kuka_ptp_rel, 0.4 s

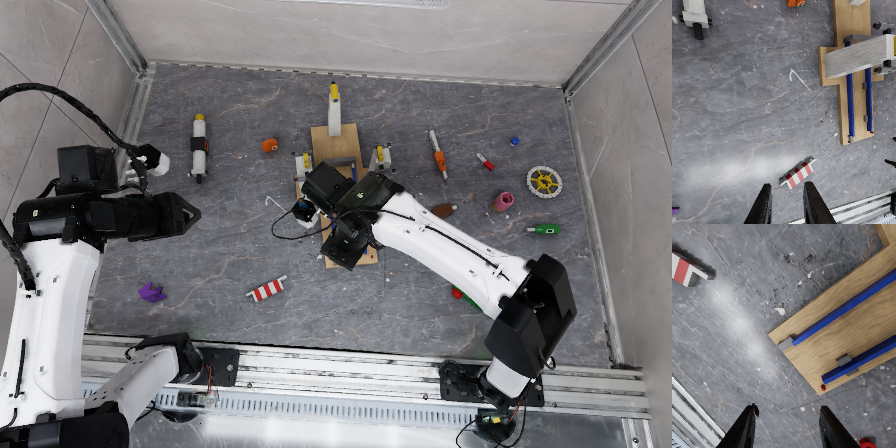R joints 52 111 94 -68 -4 -11, 231 6 111, -2 11 -99, 89 -46 -6, 45. L joints 12 66 63 -67 25 -2, 251 286 197, 39 -35 -85, 8 -91 41, 22. Camera 23 20 829, 34 1 -94, 6 -100 1

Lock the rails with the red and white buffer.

R: PTP_REL {A1 3.69, A2 1.38, A3 1.13, A4 1.47, A5 -1.76, A6 -12.12}
R: GRIP(46.1)
L: GRIP(20.4)
